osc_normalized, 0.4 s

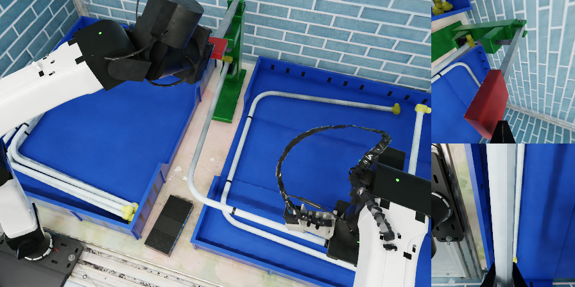R 151 -324 170, -4 -1 -100, 100 -6 -4, 13. L 409 6 354, 84 -20 -51, 48 -19 86, 0. Camera -63 -160 800, 50 17 -85, 29 -96 -1

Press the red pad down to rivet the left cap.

[-0.001, 0.000, 0.002, 0.000, 0.000, 0.000, 1.00, -0.016, -0.018, -0.195, 0.032, 0.143, -0.006, 1.00]
